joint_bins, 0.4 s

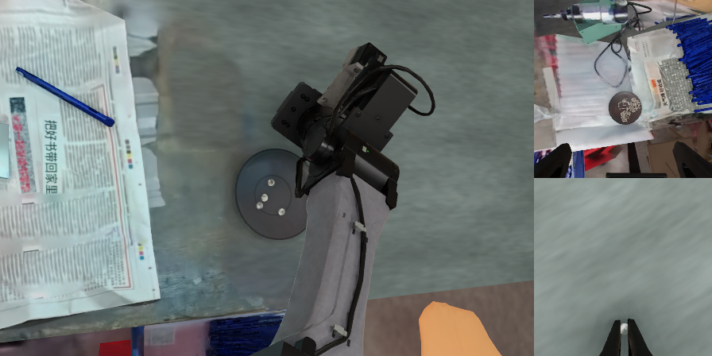R joints -22 148 125 -35 0 0, 575 -483 14, 48 -20 -85, -38 -92 -1, 8. L joints 12 77 99 -85 6 11, 276 295 309, 45 0 -90, 0 -100 0, 92. Camera 333 -144 715, 19 -38 -91, 10 -91 40

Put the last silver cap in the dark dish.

128 129 129 124 128 128 0 128 128 128 128 128 128 255
